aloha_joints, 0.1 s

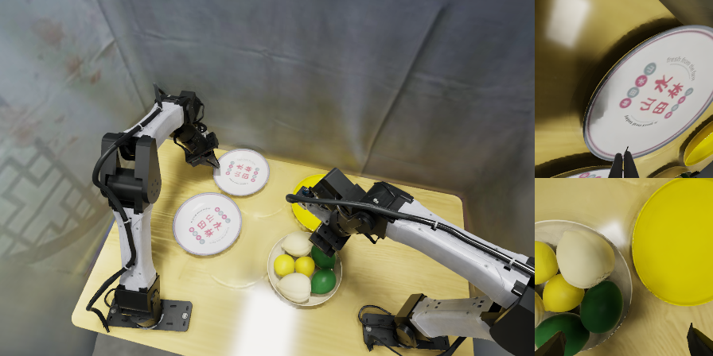R joints 49 76 63 -60 6 -7, 193 -111 144, 27 15 -95, 81 -57 13, 86. L joints -4 126 103 -67 27 -24, 419 202 64, -3 -45 -89, 35 -84 41, 0. Camera -129 24 855, 54 2 -84, 6 -100 1
[-0.076, 2.205, 1.801, -1.164, 0.475, -0.423, 0.00, 0.864, 1.327, 1.093, -1.047, 0.106, -0.124, 0.93]

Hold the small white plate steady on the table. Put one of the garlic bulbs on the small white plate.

[-0.085, 2.225, 1.842, -1.150, 0.527, -0.447, 0.00, 0.928, 1.376, 1.089, -1.001, 0.119, -0.140, 0.92]
